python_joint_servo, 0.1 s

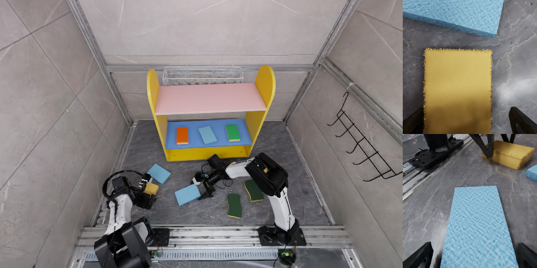R joints 43 124 64 -1 -59 -54, 214 86 21, -39 80 -45, 91 42 -5, 91. L joints 31 57 21 -39 21 48, 179 340 30, 39 -20 -90, -36 -93 5, 90. Camera -120 61 888, 64 0 -77, 0 -100 0
right.servo_j([0.746, 2.160, 1.109, -0.014, -1.034, -0.943])
right.gripper.move(0.091)
left.servo_j([0.544, 0.993, 0.365, -0.687, 0.366, 0.839])
left.gripper.move(0.090)

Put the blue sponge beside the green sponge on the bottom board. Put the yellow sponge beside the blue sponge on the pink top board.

right.servo_j([0.742, 2.198, 1.090, 0.089, -1.034, -0.934])
right.gripper.move(0.092)
left.servo_j([0.546, 1.053, 0.313, -0.526, 0.366, 0.842])
left.gripper.move(0.092)
